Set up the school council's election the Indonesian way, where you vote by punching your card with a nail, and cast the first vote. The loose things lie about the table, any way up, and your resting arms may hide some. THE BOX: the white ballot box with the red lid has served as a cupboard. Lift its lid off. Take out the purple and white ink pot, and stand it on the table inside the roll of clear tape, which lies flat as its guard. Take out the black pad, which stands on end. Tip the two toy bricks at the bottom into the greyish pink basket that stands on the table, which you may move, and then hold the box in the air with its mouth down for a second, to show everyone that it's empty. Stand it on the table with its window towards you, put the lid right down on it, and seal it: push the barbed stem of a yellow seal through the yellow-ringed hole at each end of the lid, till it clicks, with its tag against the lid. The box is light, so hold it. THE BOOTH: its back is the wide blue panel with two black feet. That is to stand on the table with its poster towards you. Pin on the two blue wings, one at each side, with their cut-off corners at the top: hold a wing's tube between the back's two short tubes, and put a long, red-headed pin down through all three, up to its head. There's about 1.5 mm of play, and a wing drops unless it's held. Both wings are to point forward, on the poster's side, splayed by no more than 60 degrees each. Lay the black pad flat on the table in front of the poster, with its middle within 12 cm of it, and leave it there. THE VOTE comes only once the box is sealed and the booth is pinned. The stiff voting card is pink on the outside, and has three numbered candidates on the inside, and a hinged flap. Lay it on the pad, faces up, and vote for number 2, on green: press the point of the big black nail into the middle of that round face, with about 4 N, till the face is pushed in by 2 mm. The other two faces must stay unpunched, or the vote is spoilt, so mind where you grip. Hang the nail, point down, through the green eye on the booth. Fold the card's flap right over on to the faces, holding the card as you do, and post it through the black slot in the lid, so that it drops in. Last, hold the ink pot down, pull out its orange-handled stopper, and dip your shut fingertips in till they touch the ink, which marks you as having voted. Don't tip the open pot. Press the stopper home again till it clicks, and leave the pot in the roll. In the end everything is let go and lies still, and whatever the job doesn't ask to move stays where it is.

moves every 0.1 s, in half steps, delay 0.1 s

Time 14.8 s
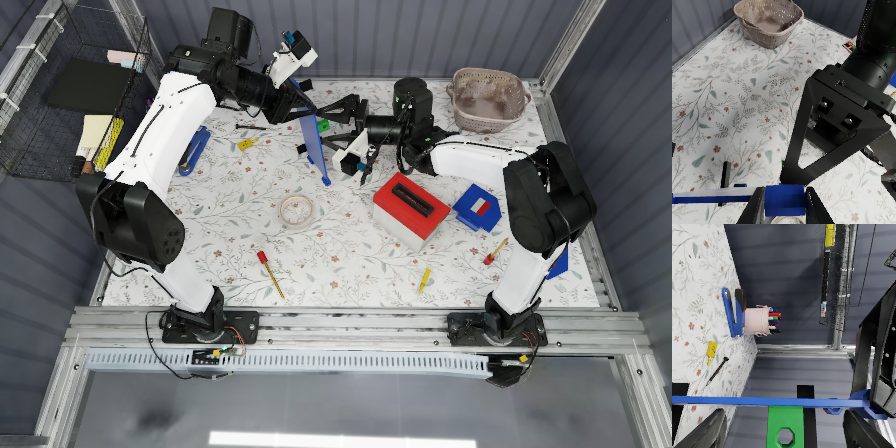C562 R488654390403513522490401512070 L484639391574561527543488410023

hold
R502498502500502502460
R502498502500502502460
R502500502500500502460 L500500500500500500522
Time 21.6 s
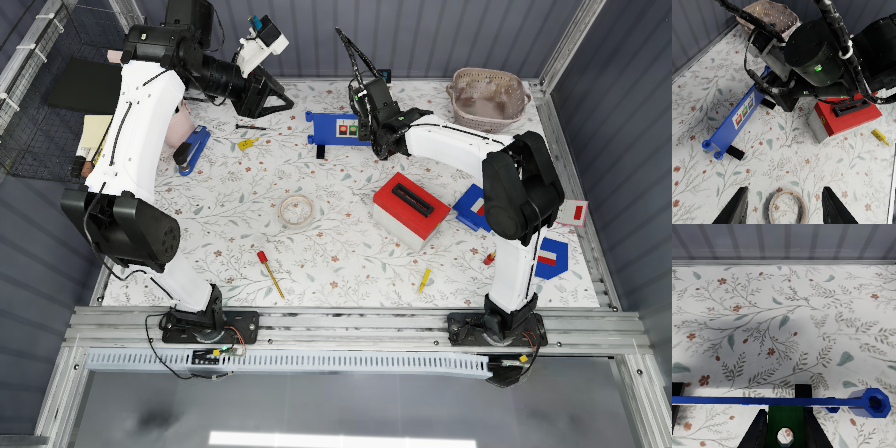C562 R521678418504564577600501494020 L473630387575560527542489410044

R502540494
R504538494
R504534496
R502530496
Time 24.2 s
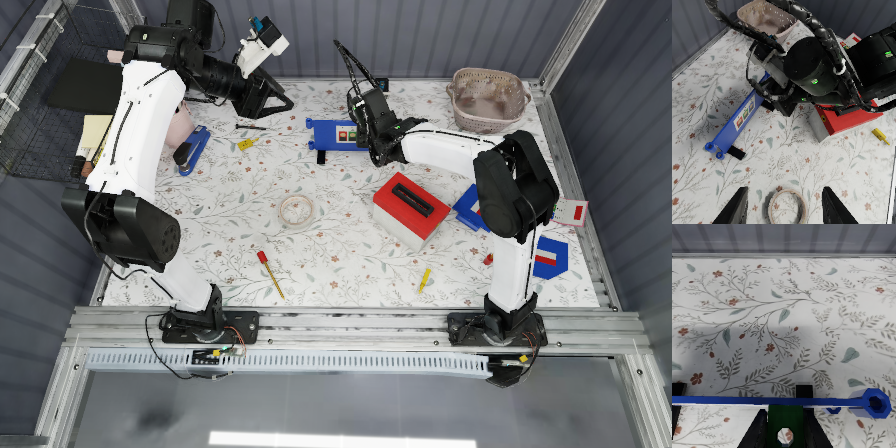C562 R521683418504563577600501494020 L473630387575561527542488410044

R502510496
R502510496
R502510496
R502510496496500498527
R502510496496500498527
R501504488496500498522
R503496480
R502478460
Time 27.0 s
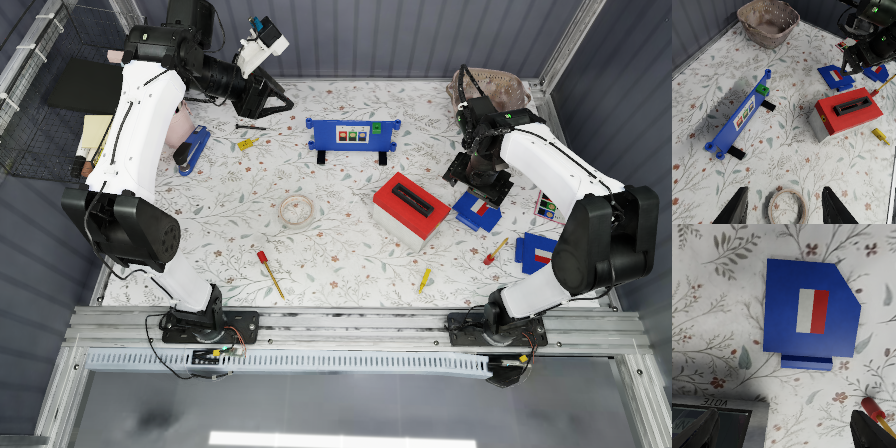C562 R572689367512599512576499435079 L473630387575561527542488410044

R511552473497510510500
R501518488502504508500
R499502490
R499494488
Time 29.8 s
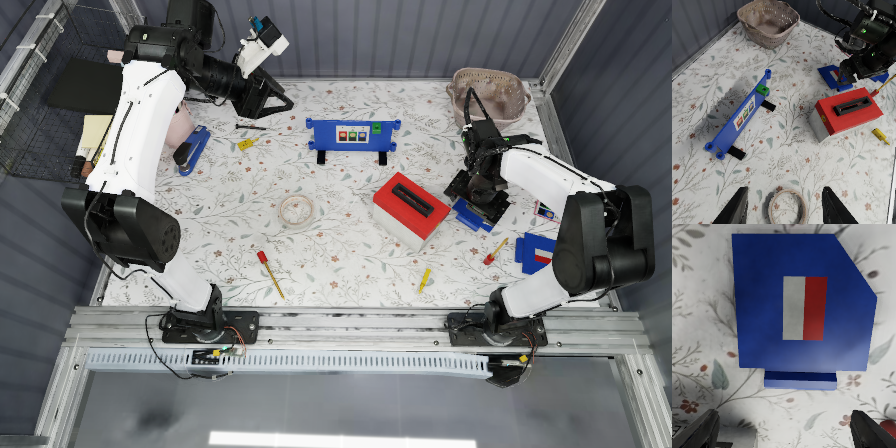C562 R574699365508599512573503432079 L473630387575561527542488410044

R503502480494500502500
R503506482494500502500
R505510484494502500500
R503512490
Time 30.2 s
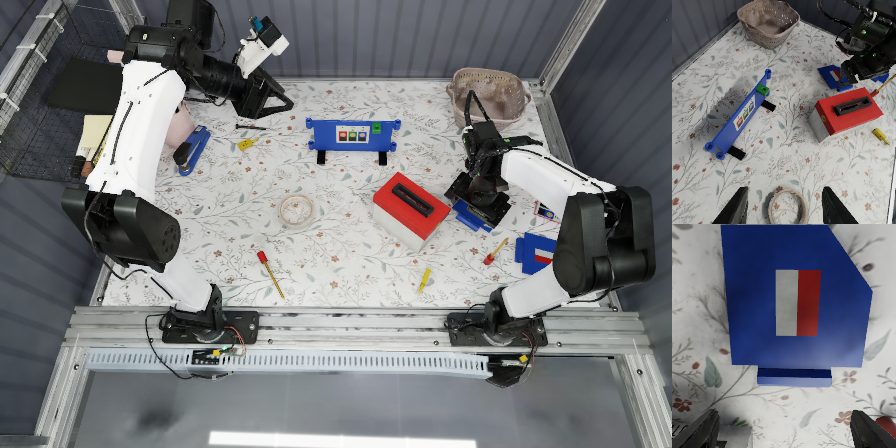C562 R574699364507599510573502432079 L473630387575561527542488410044

R504514492
R504516492
R504516494
R504518494
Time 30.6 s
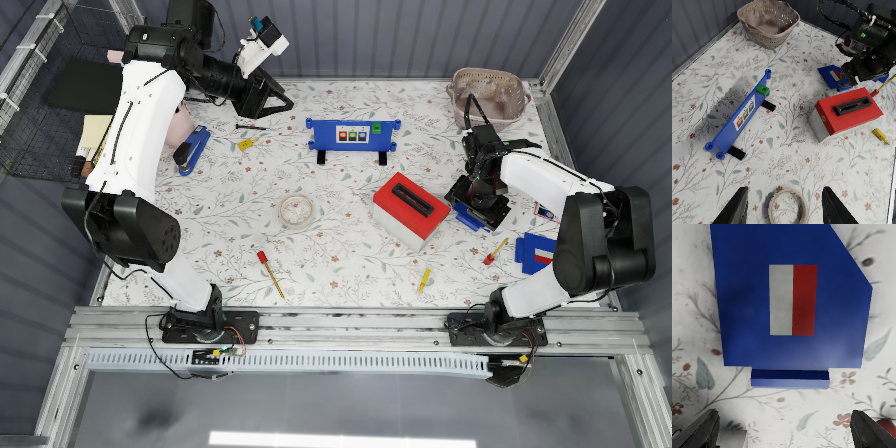C562 R574701363507599510573501431079 L473630387575561527542488410044

R506520494
R506522492494500500500
R506522492494500500500
R504522494494500502500
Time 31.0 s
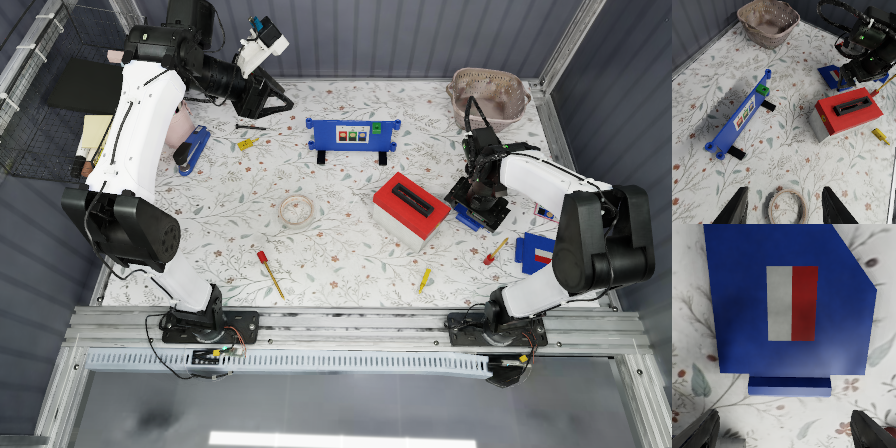C562 R575703363507599510572502431079 L473630387575561527542488410044

R502524494494498502500
R502526494494498500500
R502522492494498500500
R502522492494498500500
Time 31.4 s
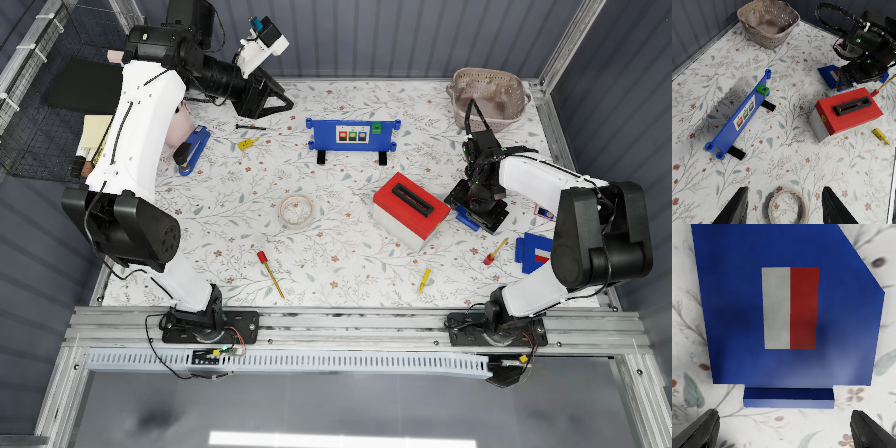C562 R575706364507599510572502430079 L473630387575561527542488410044

R502522494494498500500
R502522494494498500500
R504522492494498500500
R504520492494498500500
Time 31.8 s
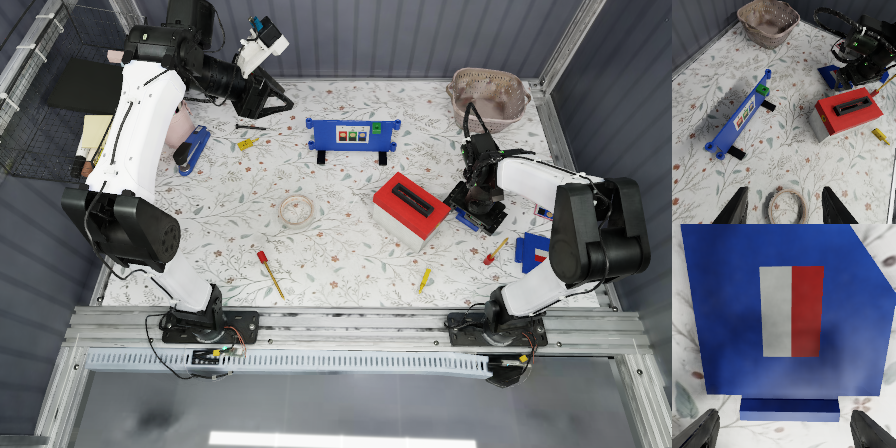C562 R575708364507599510572502430079 L473630387575561527542488410044

R504516492494498500500
R502512492494498500500
R502508492494498500500
R501508490494498500500
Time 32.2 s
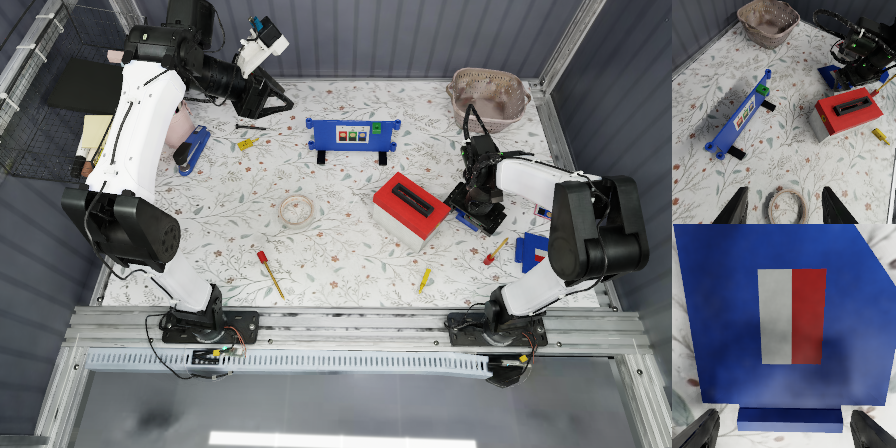C562 R575709364507599510572502430079 L473630387575561527542488410044

R501508488494498500500
R501508488494498500500
R501508488492498500500
R501506488494498500500
R501506490494498500500
R501506490494498500500
R501506490494498500500
R501506490494498500500
R501506490494498500500
R501506490494498500500
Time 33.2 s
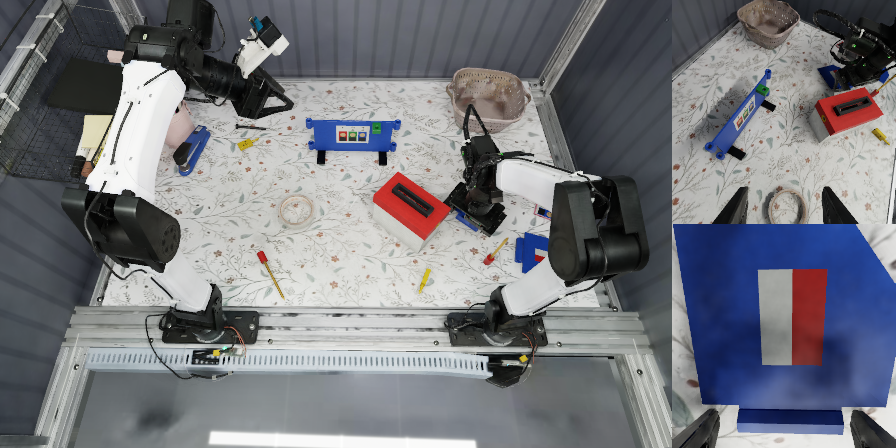C562 R575709364507599510572502430079 L473630387575561527542488410044

R500506492
R500504494
R500502494
R500502494
R500502494
R500502494
R500502494
R500502496
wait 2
R500500498498500500460 L506510508496498494500
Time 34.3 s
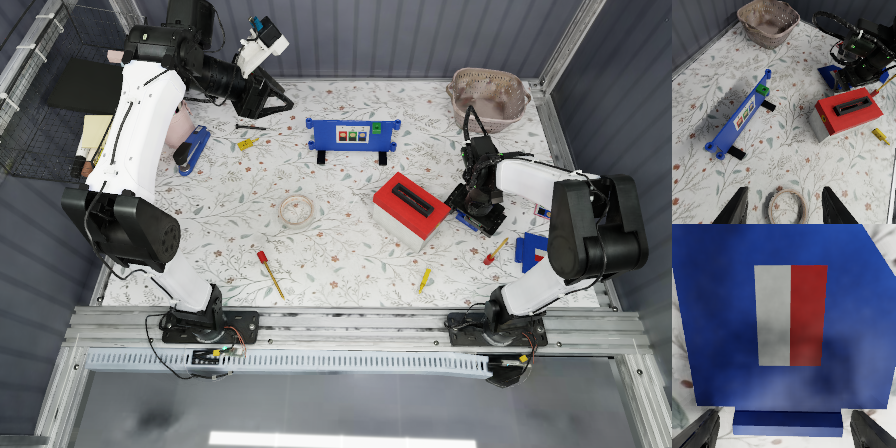C562 R575710364507599509572502431079 L473630387575561527542488410044

R500500498498500500460 L515520515493496490500
R500490498498500500460 L536550530483494477500
R500478498498500500460 L552572539474494463500
R502452498498498500460 L570588534465496452500
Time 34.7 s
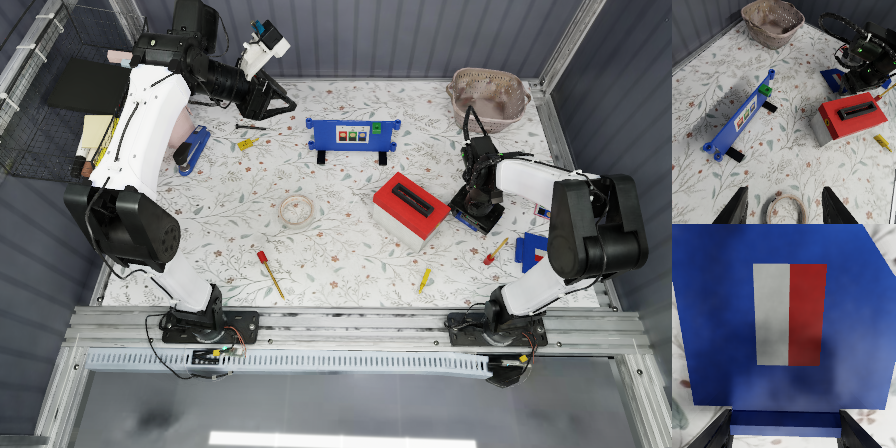C562 R575710364507599509572501431060 L474636390576559527545482412044

R502426498498498500460 L582592528463498444500
R502416504 L579586508463502444500
R500416506 L570578492463504444500
R500430504 L553544485474506453514
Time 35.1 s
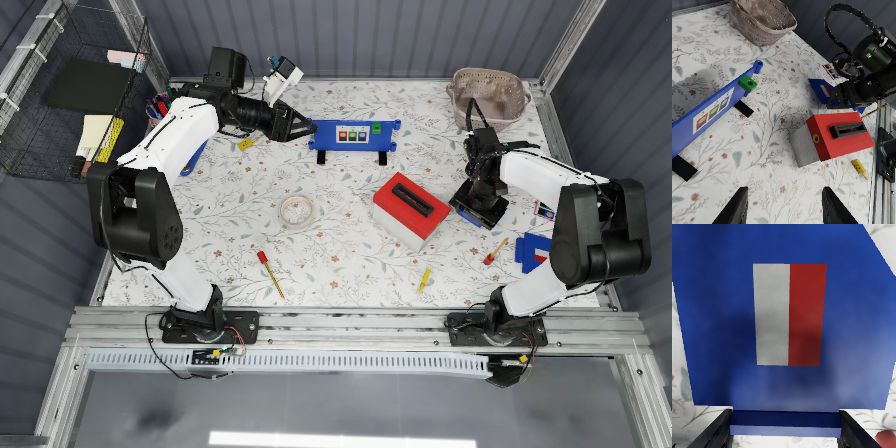C562 R575703363506600507573500432060 L484657392587546518541452422044

R500440502502498500490 L541520482482508463514
R487400519508480500490 L528492491495508474508
R474356533512464501490 L520484493499508482500
R464334538518448499490 L512490493501506490500
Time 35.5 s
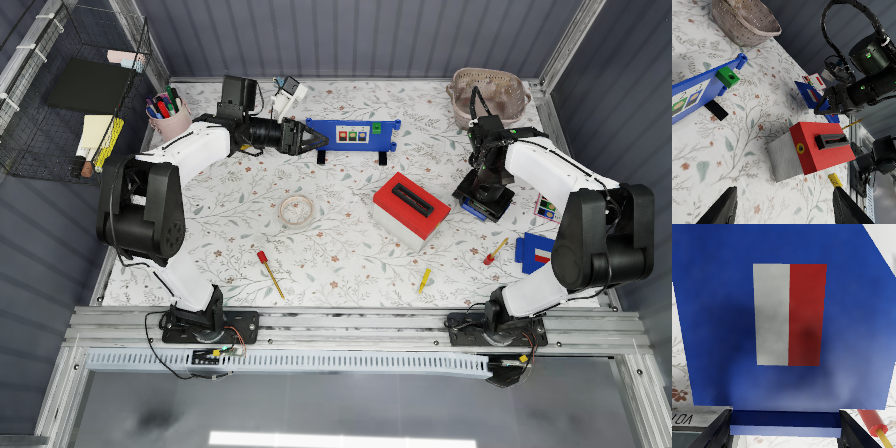C562 R575693364506600506575499434060 L488662391593534514533439428057

R459342522518440497490 L509498490498506494500
R456384508516426493490 L507504488498506496500
R455412512516416491490 L507506488496506496500
R446442533521400489490 L507506488498506496500
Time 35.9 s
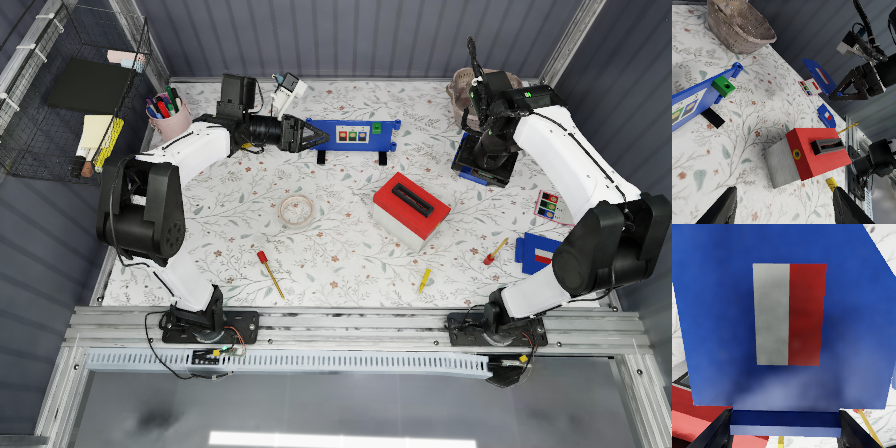C562 R568672371503598518592504460060 L489661391594532514531439427057

R437458551529390486490 L507506488498506496500
R427472568537382484490 L507508488496506496500
R418476580543380484490 L507508488496504498500
R412480585547378480490 L505510488496504498500
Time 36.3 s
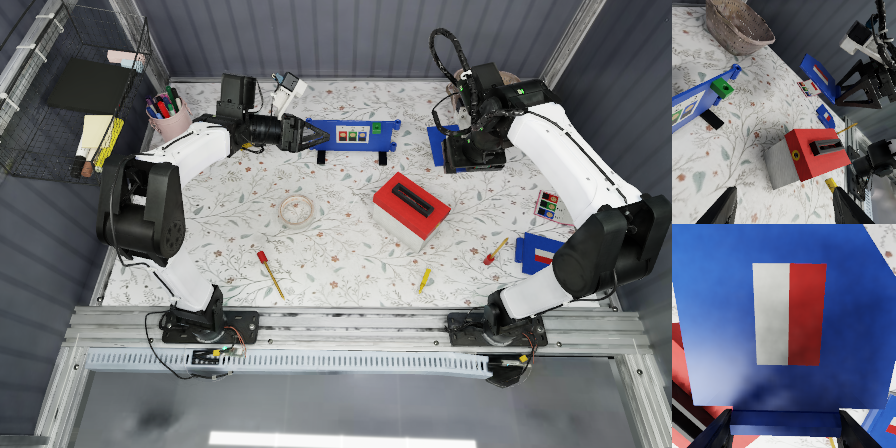C562 R560669374498596526599499512060 L489661391594531514531439427057

R408484583551378475490 L505510488496504498500
R404482577555378473490 L505510488496504498500
R402476575557380471490 L505510488496504498500
R398468571562384469490 L505510488496504498500
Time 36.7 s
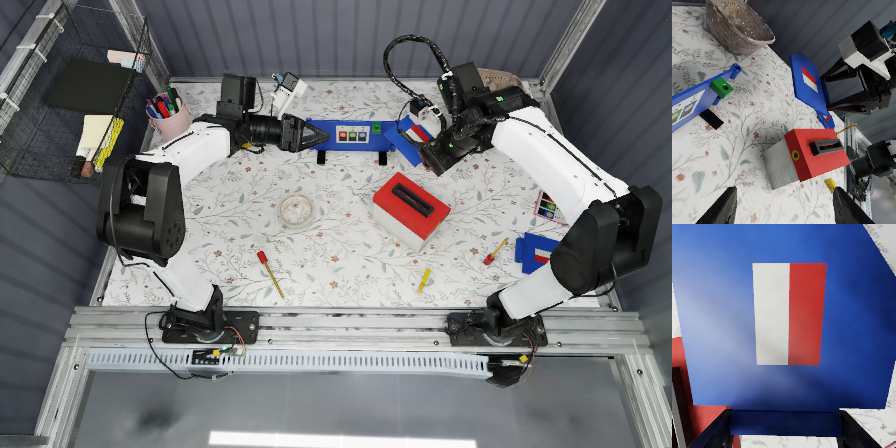C562 R548669382489591540575481564060 L489661391594531513531439427057

R395464567564386469490 L505510488496504498500
R391462562570384464490 L505510488498504498500
R387458562576382462490 L505510488498504498500
R393458560574392464490 L505510488498504498500
